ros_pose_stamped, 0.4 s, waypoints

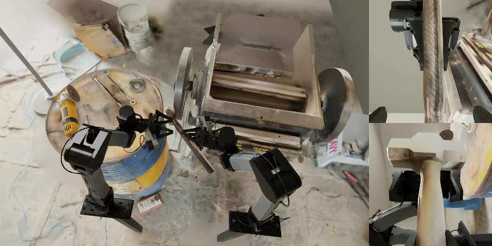R 291 17 181, 22 98 -3, -1 -3 -100, 27. L 319 79 185, 6 -100 -1, -3 0 -100, 92. Camera -148 -12 988, 52 3 -85, 10 -99 2
right_pose: {position: {x: 0.2905, y: 0.0174, z: 0.1814}, orientation: {x: -0.713, y: 0.081, z: -0.073, w: 0.692}}
right_gripper: {position: 0.0275}
left_pose: {position: {x: 0.3192, y: 0.0788, z: 0.1848}, orientation: {x: -0.034, y: 0.708, z: -0.705, w: 0.010}}
left_gripper: {position: 0.0921}

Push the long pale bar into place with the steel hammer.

right_pose: {position: {x: 0.2894, y: 0.0177, z: 0.1827}, orientation: {x: -0.710, y: 0.077, z: -0.068, w: 0.696}}
right_gripper: {position: 0.0000}
left_pose: {position: {x: 0.3215, y: 0.0664, z: 0.1826}, orientation: {x: -0.079, y: 0.705, z: -0.703, w: 0.051}}
left_gripper: {position: 0.0754}
